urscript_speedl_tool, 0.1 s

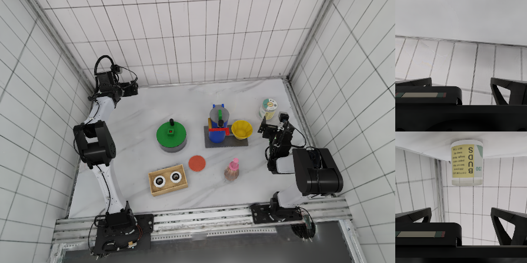R 338 808 525, 19 14 97, -98 -2 19, 95. L -368 789 727, 12 57 81, -99 16 3, 95. Camera 933, -2 86 50, 100 2 0

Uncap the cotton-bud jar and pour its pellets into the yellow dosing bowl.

speedl(in_tool([0.008, -0.002, 0.103, -0.66, 0.02, -0.19]), a=5) # right
rq_move(0) # right
speedl(in_tool([0.000, 0.000, 0.000, 0.00, 0.00, 0.00]), a=5) # left
rq_move(2) # left
